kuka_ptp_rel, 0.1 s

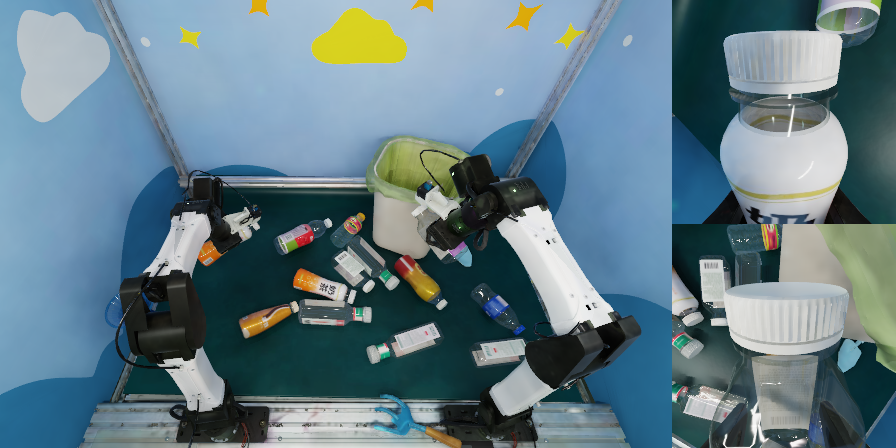R joints 18 93 109 -80 -4 -23, 346 -191 276, 38 17 -91, 62 -77 12, 49. L joints 7 102 87 -49 5 61, 431 344 147, 43 -2 -90, -75 -57 -35, 41. Camera -107 61 862, 64 -1 -77, -1 -100 1

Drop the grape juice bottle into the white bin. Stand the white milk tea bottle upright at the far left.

R: PTP_REL {A1 -1.03, A2 0.44, A3 2.67, A4 0.15, A5 -0.49, A6 0.96}
R: GRIP(45.7)
L: PTP_REL {A1 0.31, A2 -0.54, A3 -1.26, A4 2.79, A5 0.32, A6 -2.05}
L: GRIP(36.9)
